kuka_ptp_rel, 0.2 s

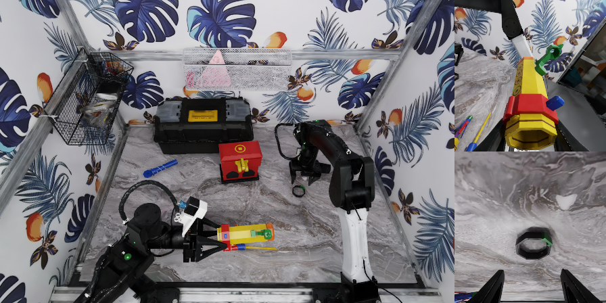R joints 9 137 120 -86 -4 13, 403 -226 61, -24 2 -97, -8 -100 -1, 62. L joints -31 31 24 -3 57 -16, 104 74 273, 2 -100 -9, -91 -6 41, 48. Camera -122 54 900, 63 1 -78, 1 -100 0

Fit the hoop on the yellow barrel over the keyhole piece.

R: PTP_REL {A1 0.17, A2 -0.12, A3 0.02, A4 -0.11, A5 -0.13, A6 -0.14}
L: PTP_REL {A1 -0.14, A2 0.22, A3 -0.15, A4 0.23, A5 -0.21, A6 -0.18}
L: GRIP(37.6)
